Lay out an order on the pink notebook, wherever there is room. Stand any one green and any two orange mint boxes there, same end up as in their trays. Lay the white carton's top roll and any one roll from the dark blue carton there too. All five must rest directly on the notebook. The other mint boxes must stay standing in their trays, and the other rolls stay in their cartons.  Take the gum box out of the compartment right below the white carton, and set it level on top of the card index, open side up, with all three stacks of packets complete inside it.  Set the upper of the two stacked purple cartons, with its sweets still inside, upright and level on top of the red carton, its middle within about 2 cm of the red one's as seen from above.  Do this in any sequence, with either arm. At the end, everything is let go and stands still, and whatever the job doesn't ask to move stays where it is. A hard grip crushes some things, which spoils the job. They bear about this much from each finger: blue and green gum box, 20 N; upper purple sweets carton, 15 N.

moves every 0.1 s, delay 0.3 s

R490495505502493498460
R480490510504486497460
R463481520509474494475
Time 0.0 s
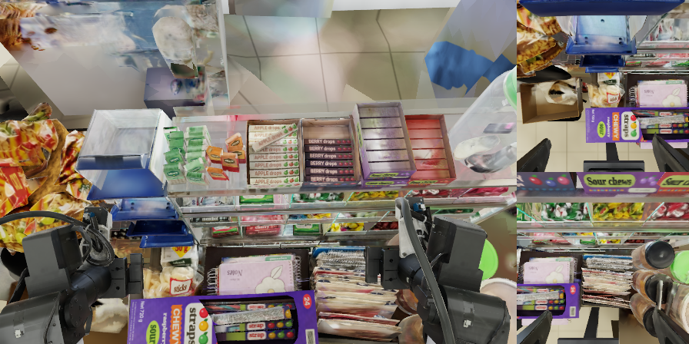C566 R561678288497587550600502503092 L431678284496589546600502504092

R452470527513465492493
R443464531517458491500
R440464533518455491500
R438468536519454492500
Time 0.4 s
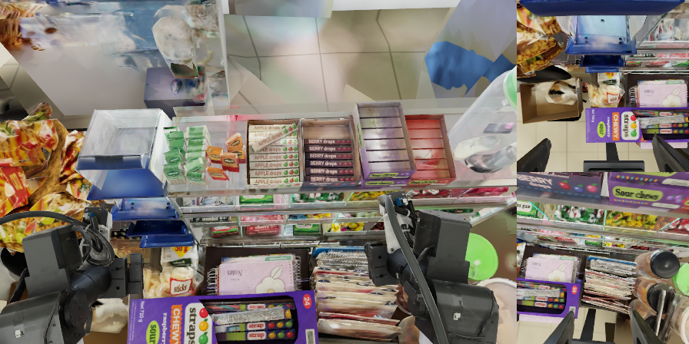C566 R554676292492586551598499518048 L431678284496589546600502504092

R437472538520454493500
R437478541522456495500
R438482543523457496500
R439486543523458498500
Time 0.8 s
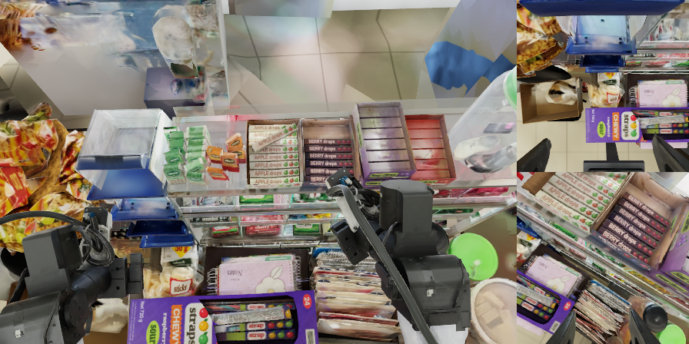C566 R537668305475578557581484556047 L431678284496589546600502504092

R439488544523458499500
R442492542521460500500
R444494541520462501500
R458502534513471503500
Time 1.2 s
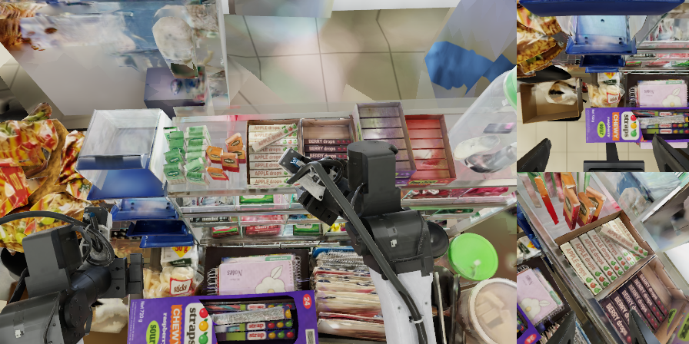C566 R518665326453566558548464580047 L431678284496589546600502504092

R470509528507480504500
R481511521502487504500
R487509518499492504500
R492503510499494504500
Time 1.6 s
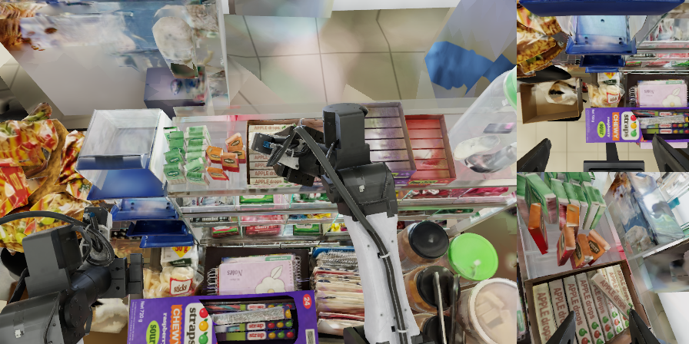C566 R506670341437560549525456586047 L431678284496589546600502504092

R493497504501495503500
R495492499503496503500
R496490498504497503500
R496492498503497502500
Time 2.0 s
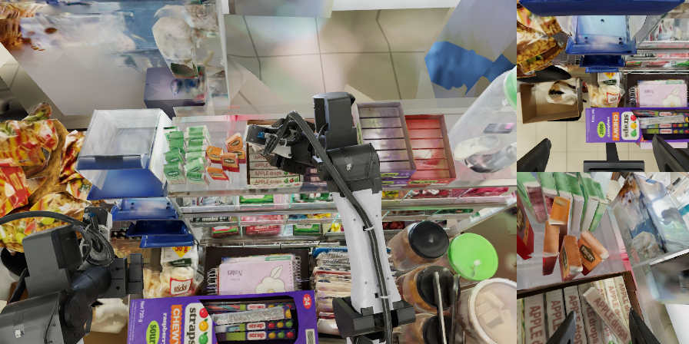C566 R503675346434561544521460589047 L431678284496589546600502504092

R498489494502497502500
R498486495503497502500
R498489498503498502500
R499495499
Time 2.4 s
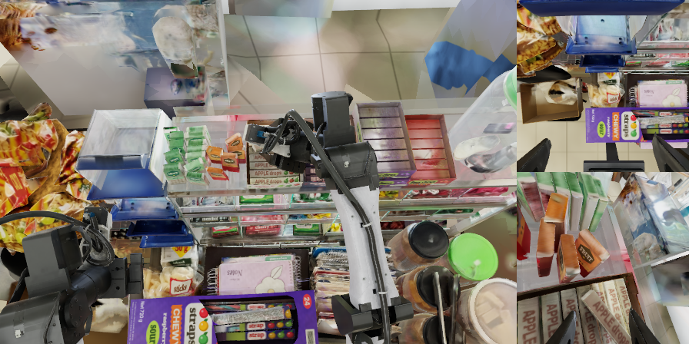C566 R502675346433560543521460589047 L431678284496589546600502504092

hold
hold
hold
hold
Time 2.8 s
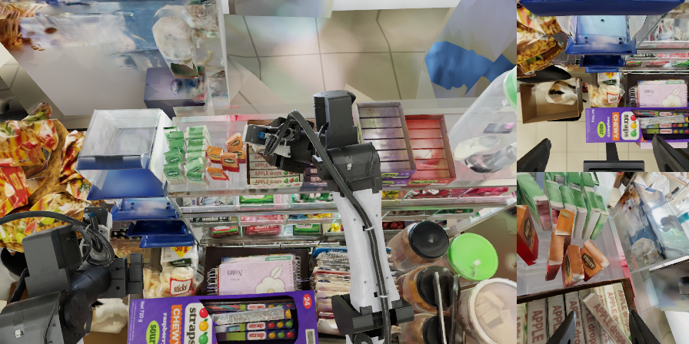C566 R502672345431558543520458588047 L431678284496589546600502504092

hold
hold
hold
R501498500
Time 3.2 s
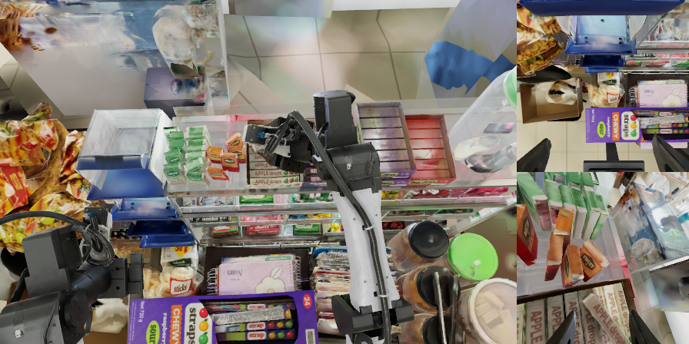C566 R502673345431558543519458589047 L431678284496589546600502504092

R501498500
R501498500
hold
hold
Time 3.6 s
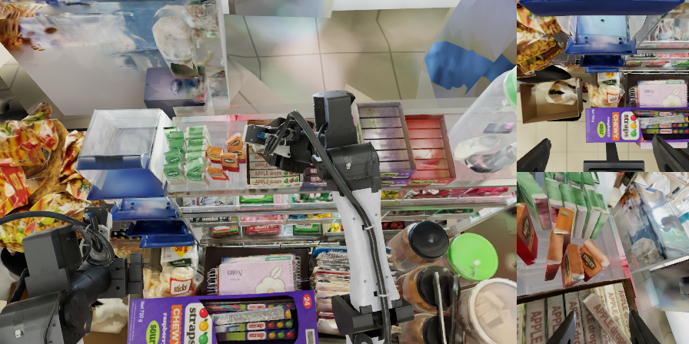C566 R502673345431558543519458589047 L431678284496589546600502504092

R501505502497500500500
R502512503494500501500
R502518508493500502500
R501531513490501501500
R500532515491501501500
R499528515494501501500
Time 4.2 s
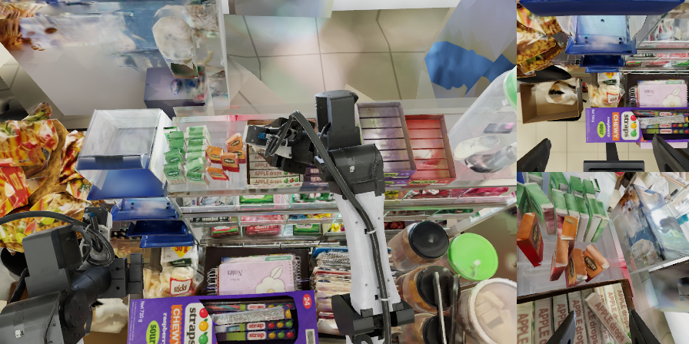C566 R502670344430558542519458589047 L431678284496589546600502504092

R498520515497501501500
R499520514497501500500
R498515514499501499500
R497515516500501499500
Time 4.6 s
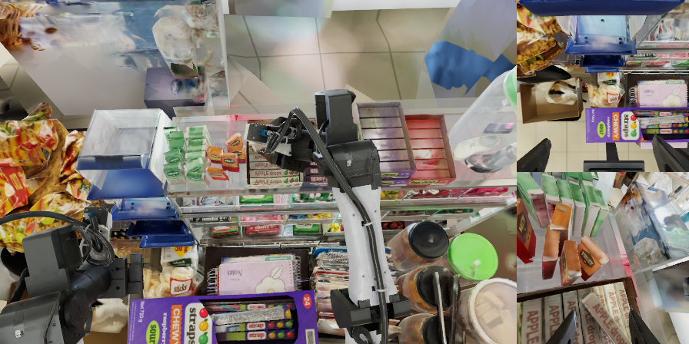C566 R502675347430559541520461590047 L431678284496589546600502504092

R496517517501501499500
R495519517501501498500
R495521515500501497500
R494518513501501497500
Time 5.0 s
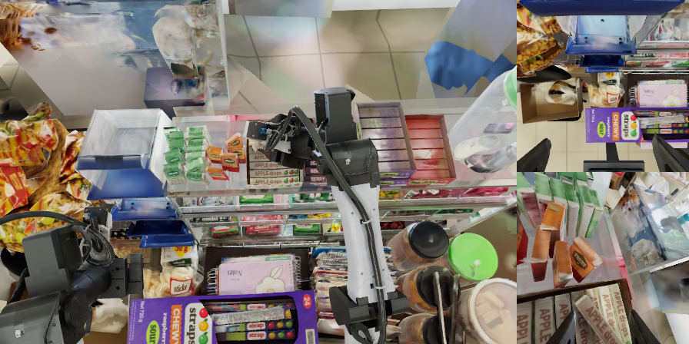C566 R501673350430556544520456588047 L431678284496589546600502504092

R495519512500501497500
R497521508497501497500
R497516505497501497500
R497516505497501497500
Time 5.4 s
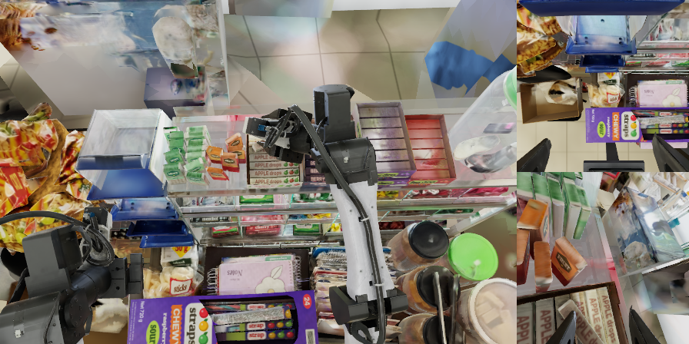C566 R501674353430554546520453586047 L431678284496589546600502504092

R497515506498501498500
R496516507498500498500
R496517505497500498500
R496515503497500498500
